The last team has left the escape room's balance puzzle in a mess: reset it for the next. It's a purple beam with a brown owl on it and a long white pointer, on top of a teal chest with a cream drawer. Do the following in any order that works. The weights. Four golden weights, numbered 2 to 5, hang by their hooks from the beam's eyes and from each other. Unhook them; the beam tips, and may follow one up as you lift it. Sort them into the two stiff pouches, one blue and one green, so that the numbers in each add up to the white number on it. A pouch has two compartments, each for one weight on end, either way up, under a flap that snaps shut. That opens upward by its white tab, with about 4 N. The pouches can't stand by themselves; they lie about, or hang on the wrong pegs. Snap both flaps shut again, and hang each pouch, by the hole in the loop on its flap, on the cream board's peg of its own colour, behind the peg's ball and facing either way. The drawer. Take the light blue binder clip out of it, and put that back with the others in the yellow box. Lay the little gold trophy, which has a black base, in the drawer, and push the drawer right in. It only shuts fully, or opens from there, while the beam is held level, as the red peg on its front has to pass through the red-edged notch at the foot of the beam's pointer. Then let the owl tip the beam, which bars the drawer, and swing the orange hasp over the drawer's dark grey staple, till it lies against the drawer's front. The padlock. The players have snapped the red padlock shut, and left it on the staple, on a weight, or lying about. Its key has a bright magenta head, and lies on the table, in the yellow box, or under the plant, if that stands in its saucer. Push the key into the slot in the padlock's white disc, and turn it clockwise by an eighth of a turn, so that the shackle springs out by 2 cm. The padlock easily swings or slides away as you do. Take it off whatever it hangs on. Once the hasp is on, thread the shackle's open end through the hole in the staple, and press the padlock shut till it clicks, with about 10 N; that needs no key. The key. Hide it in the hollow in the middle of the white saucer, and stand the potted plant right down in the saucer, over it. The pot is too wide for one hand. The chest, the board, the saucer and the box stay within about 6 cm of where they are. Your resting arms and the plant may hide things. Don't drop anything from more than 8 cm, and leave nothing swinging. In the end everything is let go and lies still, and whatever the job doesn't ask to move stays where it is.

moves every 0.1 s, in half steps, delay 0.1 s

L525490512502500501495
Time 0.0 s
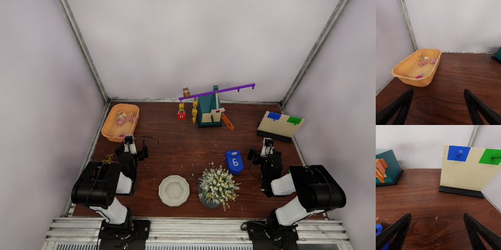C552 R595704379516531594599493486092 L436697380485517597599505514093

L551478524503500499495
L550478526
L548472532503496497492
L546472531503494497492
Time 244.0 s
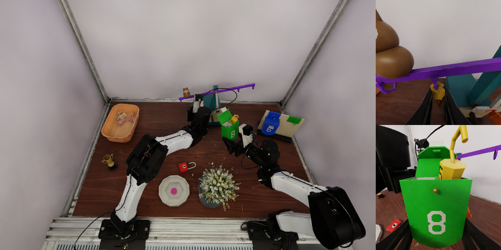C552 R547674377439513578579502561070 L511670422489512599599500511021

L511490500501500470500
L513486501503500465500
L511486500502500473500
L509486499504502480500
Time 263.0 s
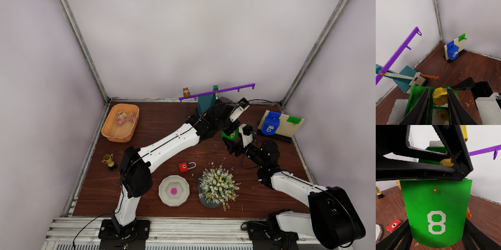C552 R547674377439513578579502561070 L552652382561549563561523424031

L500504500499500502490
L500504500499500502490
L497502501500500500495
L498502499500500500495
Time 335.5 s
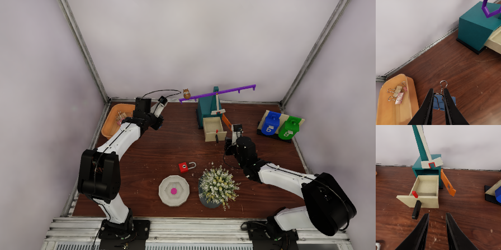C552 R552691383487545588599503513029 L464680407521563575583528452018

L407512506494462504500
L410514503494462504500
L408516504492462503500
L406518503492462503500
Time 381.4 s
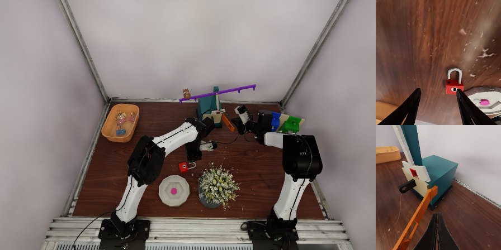C552 R561698418439541568572492569000 L506708367491599511518512402067

L472506463481512527500
L474508462479514526500
L472508461478512528500
L473504465482510523500
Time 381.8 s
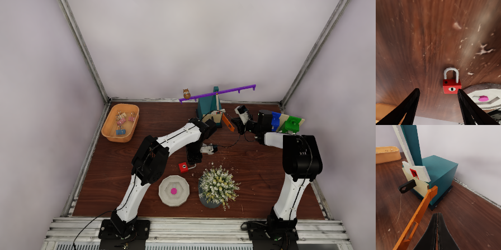C552 R561698418439541568572492569000 L505711365485599505512507401070

L473498470486508520500
L472492474489506517500
L473492476489504517500
L473492476490504515500
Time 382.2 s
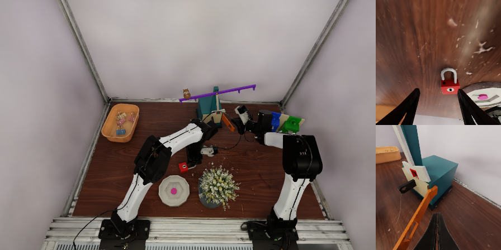C552 R561698418439541568572492569000 L505711364483599504511506401070

L475492477490504515500
L477494478490504513500
L481496482491502512500
L486498486494502509500
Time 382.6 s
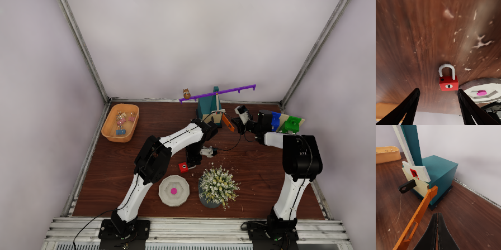C552 R561698418439541568572492569000 L503711362479598502509503400070

L490500492496500505500
L495500496
hold
hold
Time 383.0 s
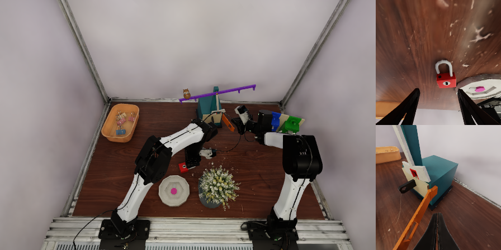C552 R561698418439541568572492569000 L502710361476597500508502400070

hold
hold
R484498496503500499500
R467500487503500497500
R454502480505502498500
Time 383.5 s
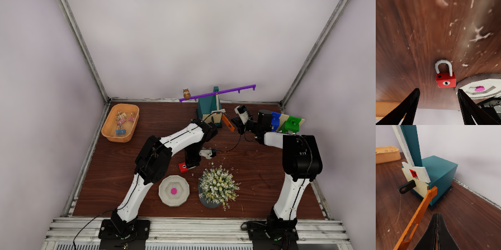C552 R560698419439541568572491569000 L502710361476597500508502400070

R451506472504508500500
R456510476503514503500
R457508485501520507500
R457506500503522510500
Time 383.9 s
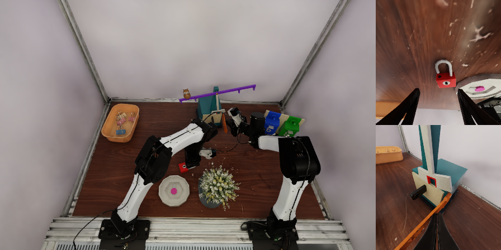C552 R552698415441539571573488568000 L502710361476597500508502400070

R462504509503522510500
R478506513503518508500
R489516517500518506500
R494524519498516506500
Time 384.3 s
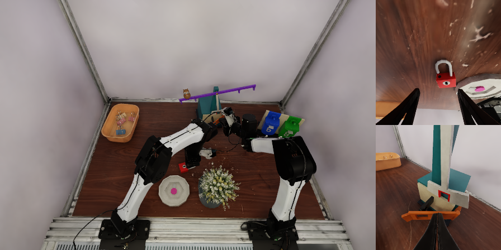C552 R544695416445534576577487562000 L502710361476597500508502400070

R494532519496514505500
R494532519496512505500
R495530517497512503500
R496528520497510503500
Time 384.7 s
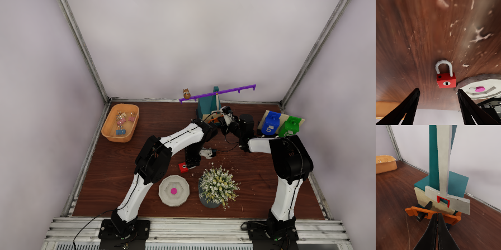C552 R542695418448532580581488557000 L502710361477597500508502400070

R496528522497510503500
R496530520497510503500
R499530513497508503500
R501530507495506502500
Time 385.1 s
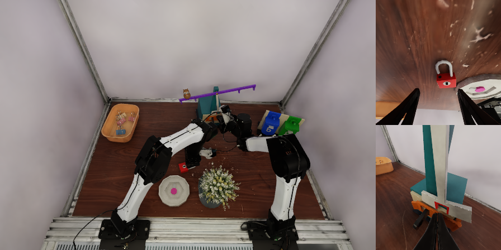C552 R541695421451531581583488555000 L502710361477597500508502400070

R502530505495504502500
R502530505495504502500
R502530505496504500500
R502530505
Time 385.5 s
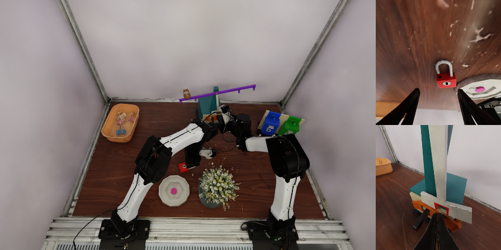C552 R541695421451530582583489554000 L502710361477597500508502400070

R502530505
R503530503
R511524489 L491504490499490502500
R519520475 L485508483499480502500
R524518467 L480510479499476502500
R526510463 L483502483500476500500
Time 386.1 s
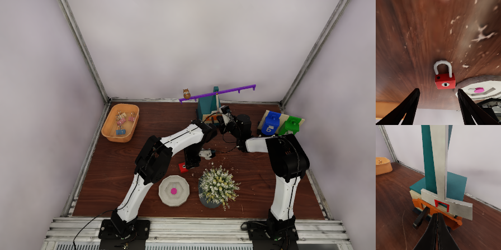C552 R542698418452533581583490554000 L500713359474596497513501401070

R523486470 L491492486503478497500
R519478475 L493486491505480493500
R518482477 L493482491505480493500
R520492478 L494478493505482493500
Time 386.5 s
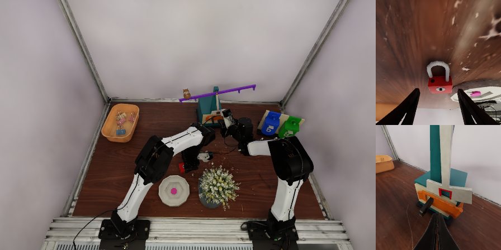C552 R544696415452532582584489554000 L498716357472596494521500402070

R520496478 L493476495506482491500
R520494478 L491476494505484493500
R516494481 L493476497505486493500
R512496485 L497474501505490493500
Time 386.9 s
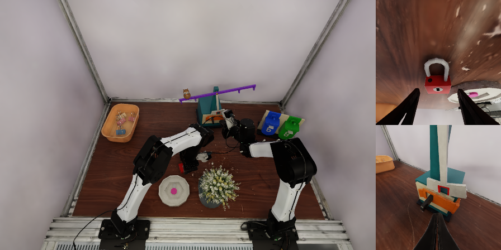C552 R545695413452532582584489553000 L498716356473596493526500404070

R511500489 L497476501505492493500
R511502489 L498474499505494493500
R511502489 L498474499505494493500
R509502488 L499476502504496495500
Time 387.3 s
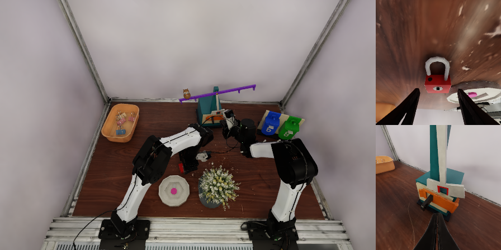C552 R546695413452532582584489553000 L497715356474596493529501404070

R506498491 L499486502
R502496494
R499496497
hold
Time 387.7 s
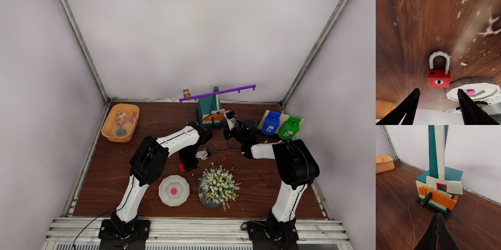C552 R547695412453532582584489553000 L497713356477597494530502405070

hold
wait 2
L499516497
L499526497
L499534497
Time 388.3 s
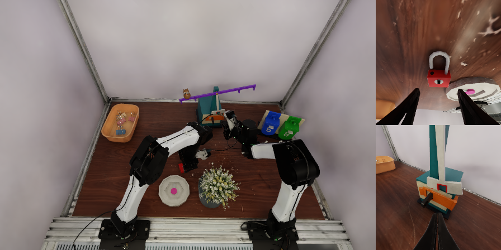C552 R547695411452532582584490553000 L497713356476597494530501405070

L502530501
L505530504
L505530504
L503534503
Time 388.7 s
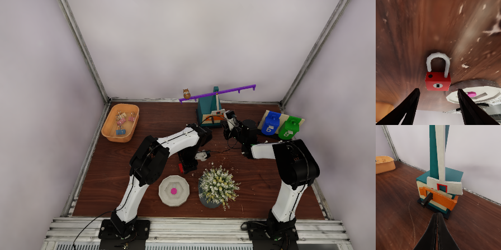C552 R547695411452532582584490553000 L497715356476597494530502405070

L502536501500498500500
L501538503
L502538501
L503530503
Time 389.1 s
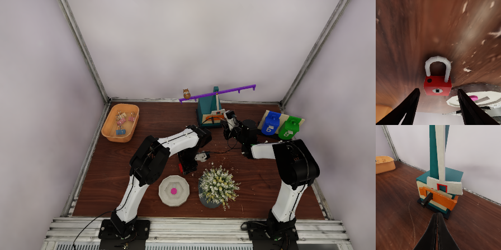C552 R547695411452532582584490553000 L497717355477597494531502405070

L503526503
L502526501
L502524501
L500524500
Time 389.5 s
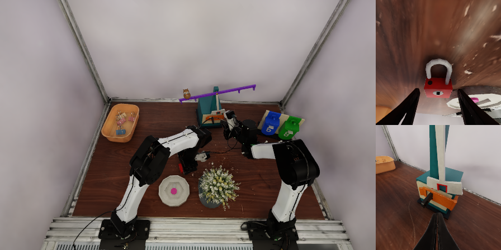C552 R547695411452532582584490553000 L497718356477597495531502405070

L500522500
L500512500
hold
hold
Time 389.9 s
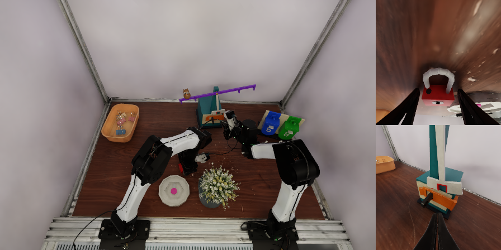C552 R547695411452532582584490553000 L497721356476597494531502405070

hold
hold
L500498500500500500460
L500498500500500500460
L500498500500500500460
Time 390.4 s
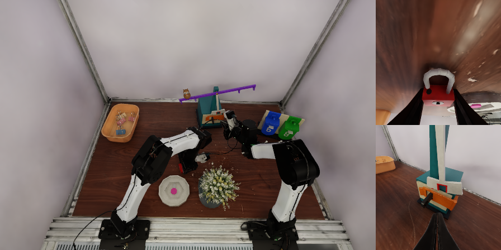C552 R547695411452532582584490553000 L497721356476597494531502405047

L498498499500500500460
L498498499500500500460
L498498499500500500460
L498482499
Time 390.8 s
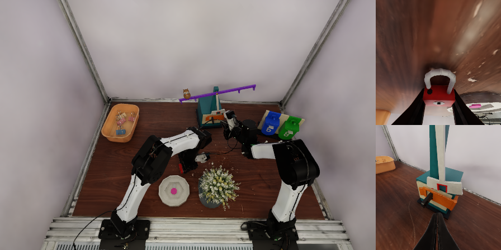C552 R547695411452532582584490553000 L497721356476597494531502405044

L498464499
L498446499
L502430501
L503438503
L502450501
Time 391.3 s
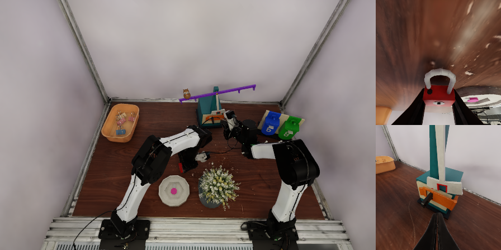C552 R547695411452532582584490553000 L497718356475597493531501405044

L498462499
L500464500
L503464503504500495490
L505464504504500495490
